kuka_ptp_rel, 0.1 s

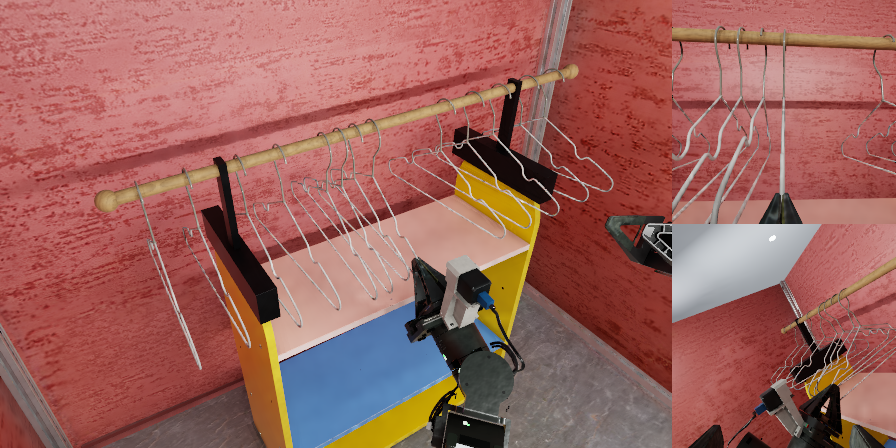R joints -6 62 76 26 -52 64, 267 -192 587, 55 75 38, 81 -36 -46, 70. L joints -47 104 90 50 -39 23, 419 11 504, 88 -3 47, -5 -100 2, 2. Camera -2 351 952, 73 -37 -57, -47 -88 -3

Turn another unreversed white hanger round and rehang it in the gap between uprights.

R: GRIP(70.0)
L: PTP_REL {A1 -0.21, A2 -0.12, A3 0.43, A4 0.02, A5 -0.66, A6 0.35}
L: GRIP(0.0)
